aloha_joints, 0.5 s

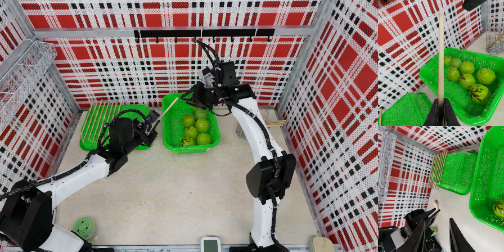R joints 16 114 125 -49 -42 36, 464 -59 348, 37 80 -47, 22 -56 -80, 30. L joints -29 88 59 16 2 25, 425 60 266, 83 -51 -24, -56 -73 -40, 6. Camera -125 -70 903, 64 0 -77, -1 -100 -1
[-0.512, 1.530, 1.023, 0.278, 0.035, 0.429, 0.06, 0.277, 1.998, 2.173, -0.862, -0.733, 0.622, 0.32]

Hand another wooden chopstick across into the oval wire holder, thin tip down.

[-0.511, 1.535, 1.029, 0.264, 0.034, 0.427, 0.00, 0.277, 1.998, 2.173, -0.862, -0.733, 0.622, 0.32]
